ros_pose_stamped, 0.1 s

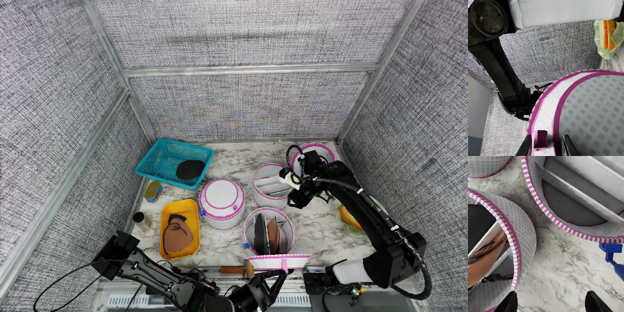R 262 -175 194, 12 26 -96, 71 -70 -10, 52. L -12 -63 297, 50 -86 5, 20 6 -98, 23. Camera -104 47 903, 64 2 -77, 0 -100 -2
right_pose: {position: {x: 0.2624, y: -0.1754, z: 0.1937}, orientation: {x: -0.914, y: -0.378, z: -0.108, w: 0.099}}
right_gripper: {position: 0.0521}
left_pose: {position: {x: -0.0124, y: -0.0625, z: 0.2968}, orientation: {x: -0.112, y: 0.681, z: -0.676, w: 0.259}}
left_gripper: {position: 0.0233}

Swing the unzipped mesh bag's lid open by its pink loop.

right_gripper: {position: 0.0517}
left_pose: {position: {x: -0.0171, y: -0.0322, z: 0.3313}, orientation: {x: -0.124, y: 0.674, z: -0.682, w: 0.256}}
left_gripper: {position: 0.0235}
